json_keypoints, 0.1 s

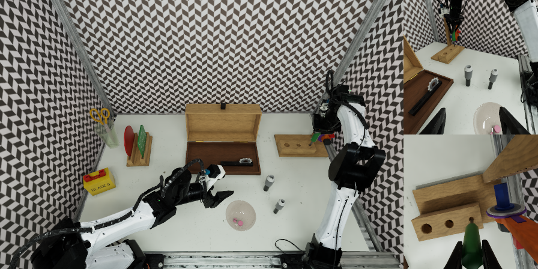R 486 -441 152, 28 -7 -96, -22 -98 0, 22. L 208 -12 211, 34 -91 -26, -93 -36 4, 64. Camera -119 57 879, 63 1 -77, 0 -100 -2
{"right": {"points": [452.7, -432.8, 266.8, 490.2, -420.3, 151.6, 481.1, -461.0, 151.8]}, "left": {"points": [167.2, 96.4, 242.0, 168.3, -27.3, 212.8, 246.7, 2.6, 209.8]}}

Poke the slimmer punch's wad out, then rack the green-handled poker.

{"right": {"points": [452.6, -432.4, 268.6, 488.7, -430.8, 153.7, 484.4, -450.3, 153.9]}, "left": {"points": [164.6, 135.5, 264.1, 171.3, 12.9, 230.4, 248.7, 47.3, 227.3]}}
